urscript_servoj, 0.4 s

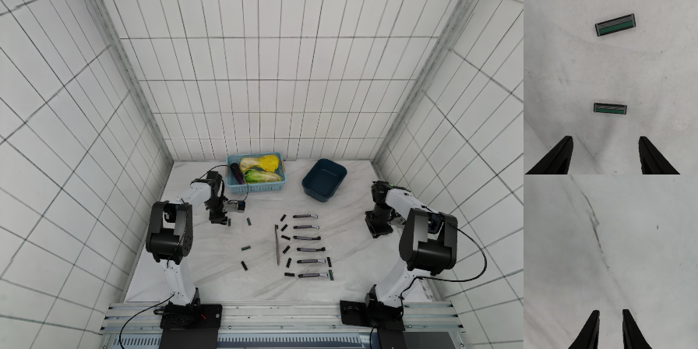R joints -7 103 69 -61 10 75, 280 -397 51, -13 -14 -98, -99 -4 14, 22. L joints -7 110 76 -51 12 80, 363 227 51, 7 -21 -98, -100 -5 -6, 57. Camera -118 61 892, 65 0 -76, 0 -100 -1
servoj([-0.1195, 1.8002, 1.2023, -1.0696, 0.1703, 1.3065]) # right
rq_move(195) # right
servoj([-0.1191, 1.9148, 1.3269, -0.8860, 0.2031, 1.3929]) # left
rq_move(98) # left

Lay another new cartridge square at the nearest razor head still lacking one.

servoj([-0.1472, 2.0201, 1.3778, -0.9017, 0.2000, 1.3825]) # left
rq_move(96) # left
